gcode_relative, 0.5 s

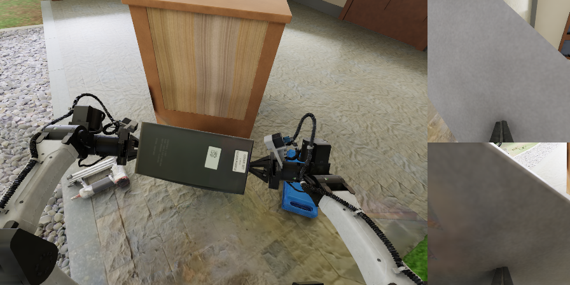R 324 -147 315, 24 95 -18, 90 -29 -34, 0. L 389 154 312, 17 -92 -35, 7 -34 94, 0. Camera 27 -6 789, 63 -7 -77, -3 -100 6

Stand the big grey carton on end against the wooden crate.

T1 G91 G1 X65.2 Y-8.9 Z21.2 A4.1 B11.3 C-6.0 S0.0
T2 G91 G1 X65.6 Y-17.1 Z16.8 A-3.5 B9.4 C7.7 S0.0
